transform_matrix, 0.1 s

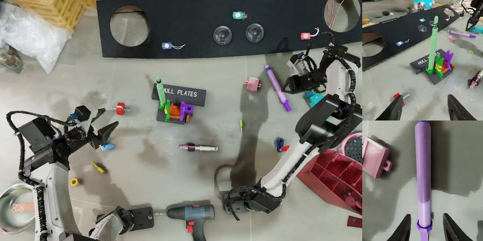R 405 -485 58, 19 22 -96, 11 -97 -20, 42. L 323 211 224, 58 -74 -34, -79 -62 0, 59. Camera 87 17 829, 30 -5 -95, -15 -99 0
right matrix: 0.975 0.111 0.193 0.405 0.067 -0.974 0.218 -0.485 0.212 -0.199 -0.957 0.058; gripper: 0.042
left matrix: 0.209 -0.786 0.582 0.323 -0.268 -0.619 -0.738 0.211 0.940 -0.002 -0.340 0.224; gripper: 0.059

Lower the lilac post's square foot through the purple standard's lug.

right matrix: 0.971 0.120 0.208 0.413 0.048 -0.946 0.321 -0.480 0.236 -0.301 -0.924 0.044
left matrix: 0.207 -0.785 0.583 0.323 -0.269 -0.619 -0.738 0.211 0.940 -0.004 -0.340 0.224; gripper: 0.060
